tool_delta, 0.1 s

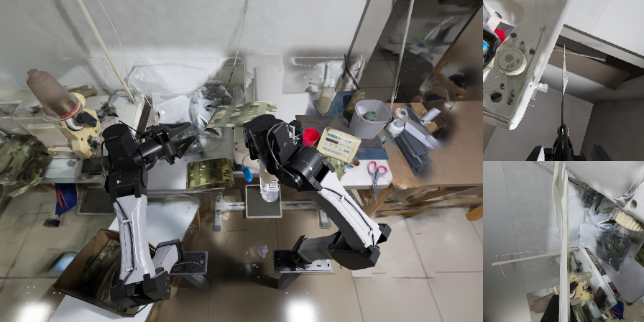R 8 524 455, -30 36 88, 13 93 -33, 3. L -163 544 452, 78 10 62, -16 -93 34, 41. Camera 985, -2 84 54, 100 3 0

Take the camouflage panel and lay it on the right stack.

R536485479502504509497 L486498496501497502501
